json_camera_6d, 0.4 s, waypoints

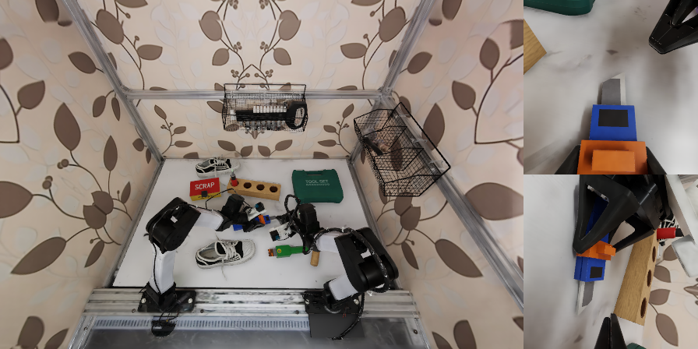R 77 194 930, -62 -12 78, -24 -91 -33, 0. L -6 217 979, 78 22 59, 27 73 -63, 45. Camera 912, -1 -63 -77
{"right": {"position": [0.077, 0.194, 0.930], "rotation": [-0.745, 0.395, -0.537, -0.244, -0.911, -0.332], "gripper": 0.000}, "left": {"position": [-0.006, 0.217, 0.979], "rotation": [0.570, -0.645, -0.509, 0.267, 0.731, -0.628], "gripper": 0.045}}

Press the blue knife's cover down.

{"right": {"position": [0.077, 0.192, 0.930], "rotation": [-0.744, 0.398, -0.537, -0.245, -0.910, -0.336], "gripper": 0.000}, "left": {"position": [-0.069, 0.210, 0.958], "rotation": [0.548, -0.653, -0.522, 0.289, 0.734, -0.615], "gripper": 0.000}}
